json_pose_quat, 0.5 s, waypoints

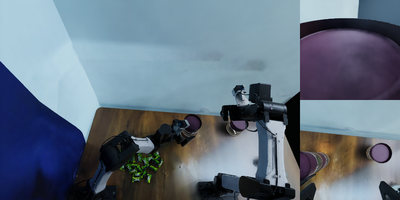R 277 -352 303, 48 0 -88, -1 -100 0, 95. L 287 -186 115, 34 -92 -18, -94 -35 -1, 93. Camera -92 46 959, 57 -2 -82, -4 -100 0
{"right": {"position": [0.277, -0.352, 0.303], "rotation": [0.002, 0.969, -0.002, 0.248], "gripper": 0.095}, "left": {"position": [0.287, -0.186, 0.115], "rotation": [0.364, 0.630, -0.439, 0.527], "gripper": 0.093}}

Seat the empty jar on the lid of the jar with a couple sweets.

{"left": {"position": [0.274, -0.151, 0.132], "rotation": [0.366, 0.623, -0.438, 0.535], "gripper": 0.095}}
